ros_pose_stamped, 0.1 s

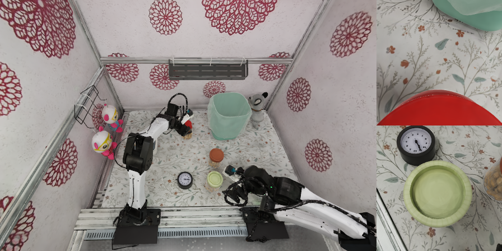R 108 -123 172, 36 57 -74, 85 -52 0, 93. L 472 70 127, 34 -57 -75, -83 -56 4, 73. Camera -137 76 901, 63 -2 -78, -2 -100 1
right_pose: {position: {x: 0.1076, y: -0.1231, z: 0.1724}, orientation: {x: -0.813, y: -0.456, z: -0.317, w: 0.175}}
right_gripper: {position: 0.0933}
left_pose: {position: {x: 0.4723, y: 0.0702, z: 0.1271}, orientation: {x: 0.829, y: -0.433, z: 0.302, w: 0.183}}
left_gripper: {position: 0.0734}

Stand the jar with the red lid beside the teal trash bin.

right_pose: {position: {x: 0.1077, y: -0.1229, z: 0.1725}, orientation: {x: -0.813, y: -0.456, z: -0.317, w: 0.176}}
right_gripper: {position: 0.0934}
left_pose: {position: {x: 0.5213, y: 0.0906, z: 0.1260}, orientation: {x: 0.863, y: -0.363, z: 0.323, w: 0.140}}
left_gripper: {position: 0.0338}
